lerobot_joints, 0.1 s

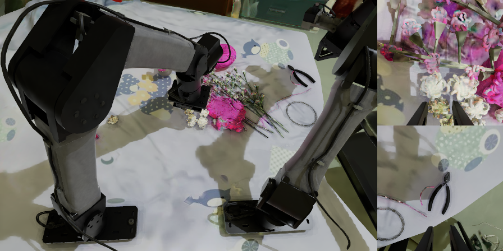R joints -33 131 125 -74 -12 -80, 427 -431 119, 26 10 -96, 73 -68 12, 23. L joints -40 111 73 -40 -4 -22, 312 -38 25, 20 -6 -98, -30 -95 0, 33. Camera -80 -2 562, 52 -4 -85, -5 -100 2
{"right_j1.pos": -32.9, "right_j2.pos": 130.6, "right_j3.pos": 124.9, "right_j4.pos": -74.3, "right_j5.pos": -12.4, "right_j6.pos": -80.2, "right_grip.pos": 25, "left_j1.pos": -39.5, "left_j2.pos": 111.1, "left_j3.pos": 73.0, "left_j4.pos": -40.3, "left_j5.pos": -4.0, "left_j6.pos": -22.3, "left_grip.pos": 36}

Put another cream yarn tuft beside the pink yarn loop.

{"right_j1.pos": -32.9, "right_j2.pos": 130.6, "right_j3.pos": 124.9, "right_j4.pos": -74.3, "right_j5.pos": -12.4, "right_j6.pos": -80.2, "right_grip.pos": 24, "left_j1.pos": -39.6, "left_j2.pos": 111.1, "left_j3.pos": 71.1, "left_j4.pos": -38.7, "left_j5.pos": -3.7, "left_j6.pos": -22.4, "left_grip.pos": 37}
